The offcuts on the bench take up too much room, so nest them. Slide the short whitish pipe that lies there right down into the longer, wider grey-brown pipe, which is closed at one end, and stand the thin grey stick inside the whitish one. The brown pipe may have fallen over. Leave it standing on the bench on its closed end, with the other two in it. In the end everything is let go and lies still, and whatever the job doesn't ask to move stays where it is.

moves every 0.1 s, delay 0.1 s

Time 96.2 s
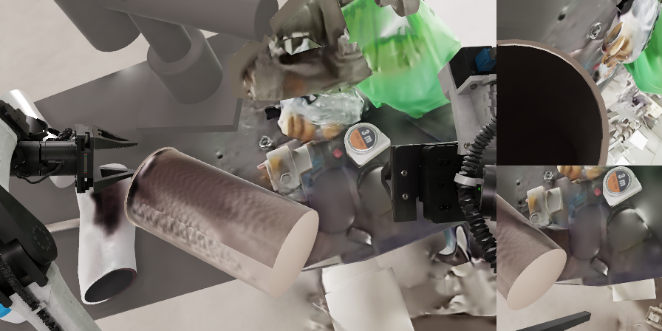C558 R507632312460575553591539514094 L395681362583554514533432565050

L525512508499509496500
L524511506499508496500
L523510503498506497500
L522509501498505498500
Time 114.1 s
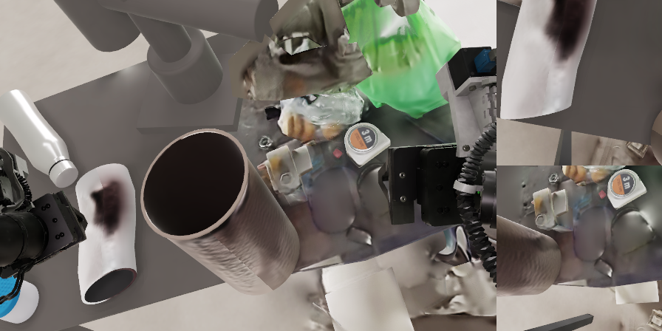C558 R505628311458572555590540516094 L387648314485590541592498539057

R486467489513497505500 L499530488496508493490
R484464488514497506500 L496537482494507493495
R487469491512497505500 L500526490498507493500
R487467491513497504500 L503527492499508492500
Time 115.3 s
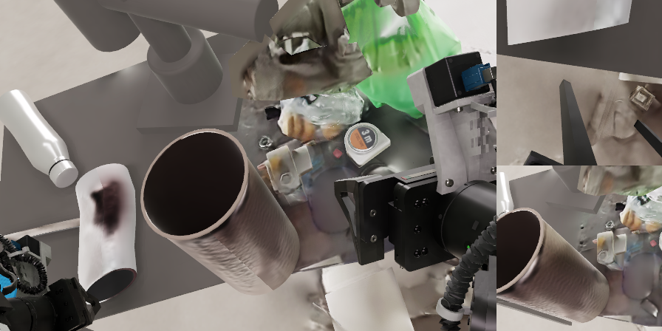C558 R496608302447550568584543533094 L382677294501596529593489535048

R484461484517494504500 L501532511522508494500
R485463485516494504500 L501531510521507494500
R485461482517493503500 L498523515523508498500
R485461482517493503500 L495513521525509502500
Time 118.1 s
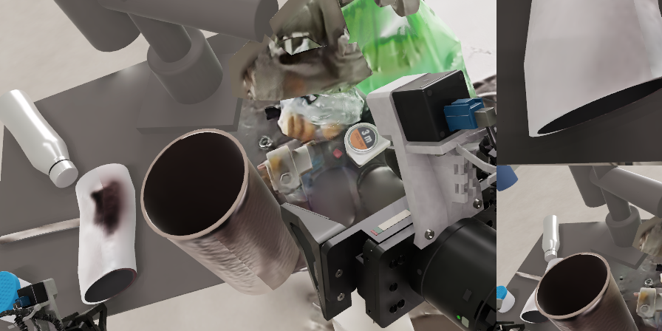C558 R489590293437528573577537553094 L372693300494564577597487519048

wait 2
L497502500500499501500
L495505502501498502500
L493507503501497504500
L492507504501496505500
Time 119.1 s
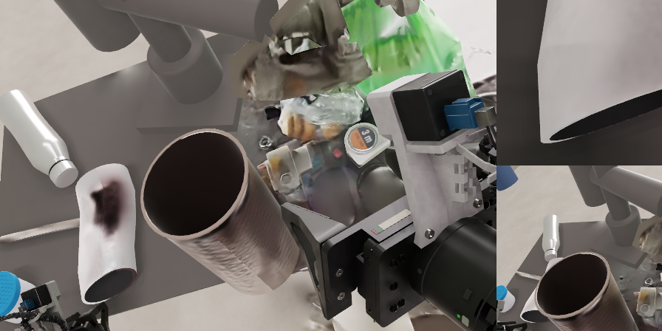C558 R489591293437528573577537552094 L370697302488560579597489523048

L487505503500496507500
L486505503500496508500
L486506503499496507500
L486505504499496507500
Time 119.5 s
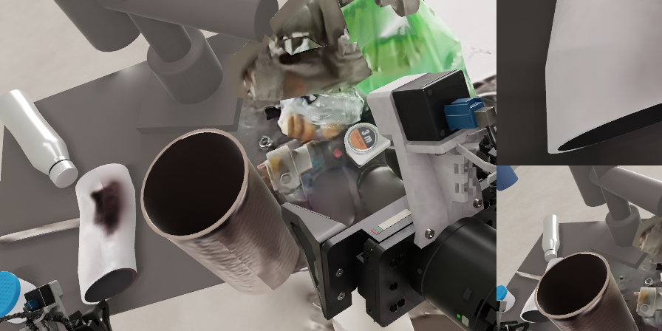C558 R489591293437528573577537553094 L369699303484558580596492525048

L486504505499496507500
L487504505499496507500
L487504506499496506500
L486503506499496506500
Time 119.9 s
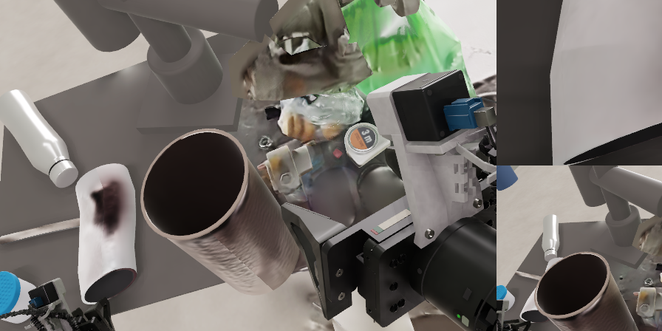C558 R489591293437528572577537553094 L368701305481557580596495526048

L486503507499496505500
L486504507498496504500
L487504507498497504500
L487503507498497505500
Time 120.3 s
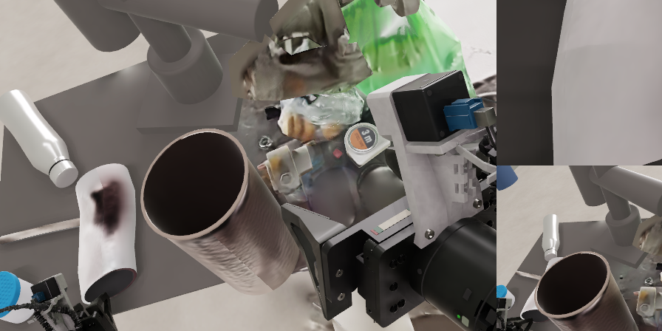C558 R489591293437528572577537553094 L367702307481557580596495526048

L488501504499496505500
L488502504499496505500
L488502505499496505500
L488503507498497504500
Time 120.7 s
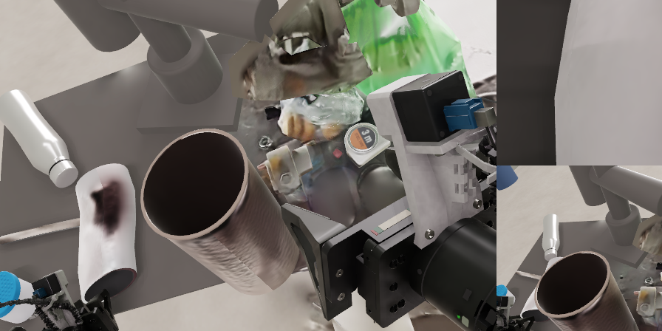C558 R489591293437528572577537552094 L366704309480557580596496527048

L488503507498497504500
L487501505499497505500
L488498503499497506500
L489497501499497506500
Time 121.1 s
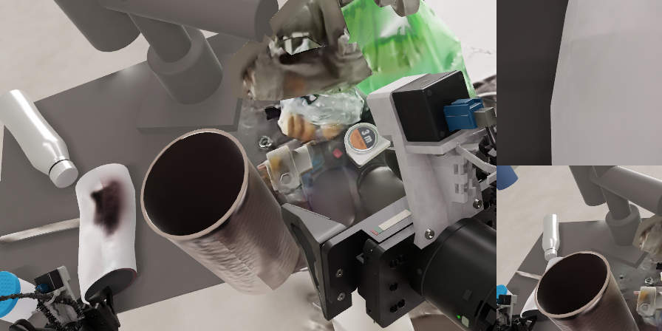C558 R489591293437528572577537552094 L365706311481558579596494527048

L491497501499497505460
L492498500499497505460
L492498500499498505473
L492501495496497504487
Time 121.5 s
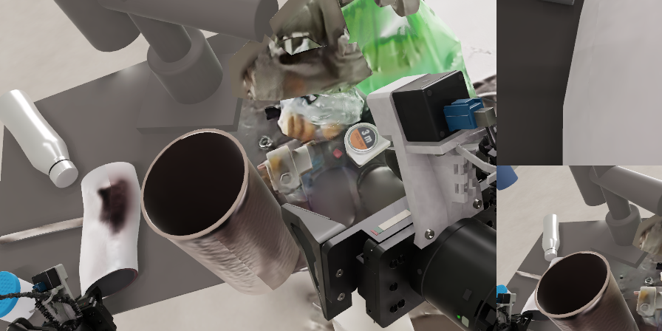C558 R489591293437528572577537552094 L365704312481556581596495527013

L492502495496497504487
L493501496496497504487
L494502496496498504490
L494501496497498504490
L494502496497498503490
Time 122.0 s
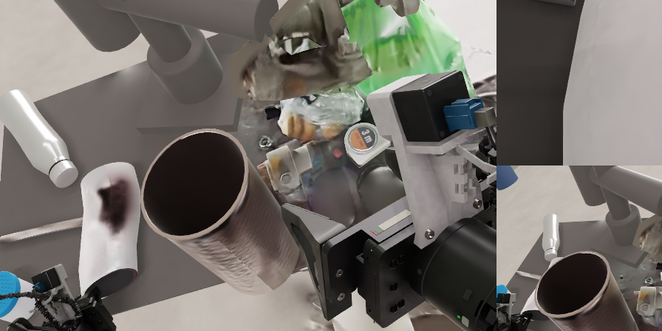C558 R489591293437528572577537552094 L365704312480556581596495527013

L494502496496498503490
L495502497497498503490
L495502497497498502490
L496502497497498501490
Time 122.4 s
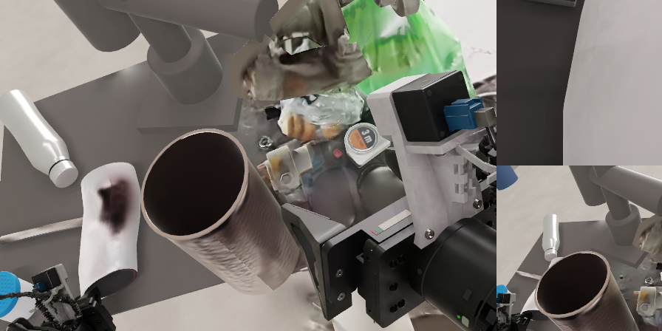C558 R489591293437528572577537552094 L365704312480556581596497526013

L496502497497498501490
L496502497497498501490
L496502497497498500490
L497503497498498500490
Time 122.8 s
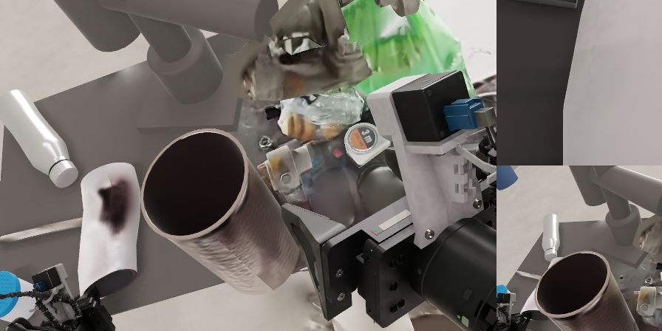C558 R489591293437528572577537552094 L364703311479556580596499526013

L498503498498498499490
L500504498
L500504498
L500504498
L500504498
L500503498
L500503498
L500503498
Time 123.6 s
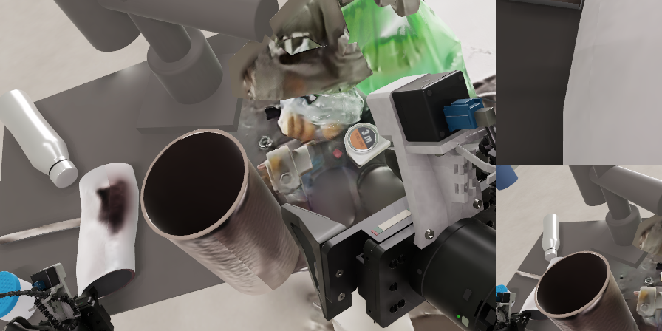C558 R489591293437528572577537552094 L364703311478556580596499527013

L500503498
L500503498
L500502498
L500502498
L500502499
L500502499
L500502499
L500502499
L499486501
L498470504
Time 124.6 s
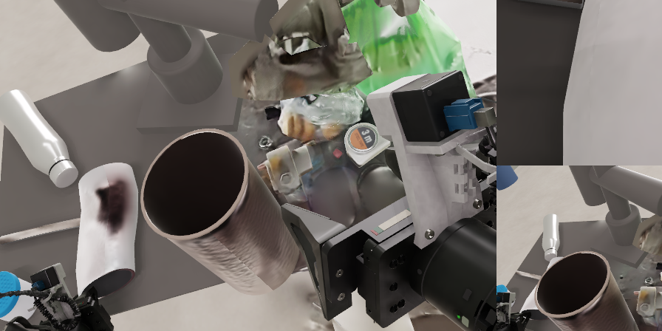C558 R489591293437528572577537552094 L364703311478557579596499528013

L498455506
L502445512502503500490
L510438522503512504490
L517432531504520509490
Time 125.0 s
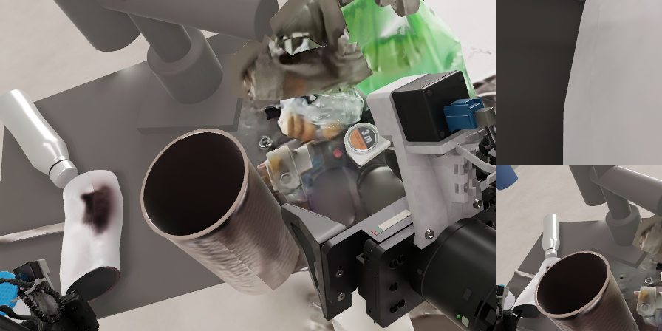C558 R489591293437528572577537552094 L360695308470567567593506536013

L520432537505525513490
L520432539506528516490
L519434539506529517490
L518435539506529518490
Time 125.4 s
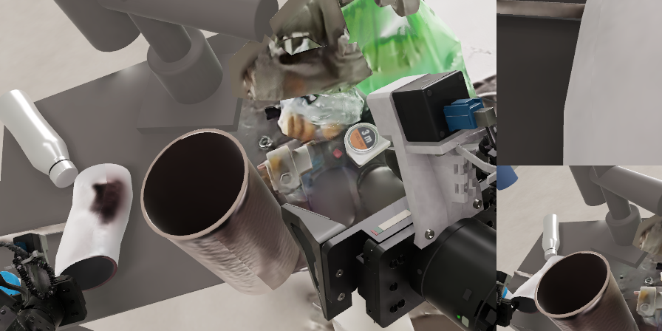C558 R489591293437528572577537552094 L363684312472574561596521519012

L518435539507529518490
L519434538508528519490
L519434537508528518490
L520434537508527518490
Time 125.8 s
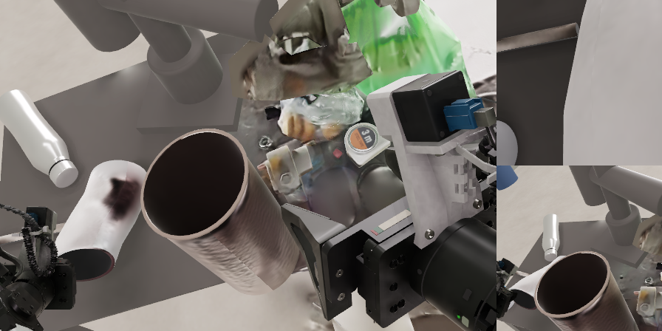C558 R489591293437528572577537552094 L365675315470577557592539496012

L519434536508527518490
L520435535508526518490
L520436533508526517490
L520437533507525517490
